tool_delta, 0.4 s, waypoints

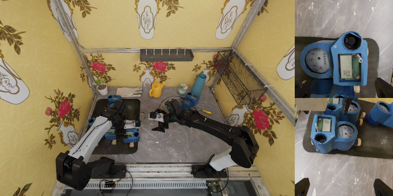R 32 690 382, -76 63 12, -1 -19 98, 87. L -137 718 344, 25 96 13, 4 12 -99, 88. Camera 883, -1 76 65, 100 1 0

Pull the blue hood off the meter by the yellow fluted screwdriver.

R500500500500500500501 L501505479497500500501
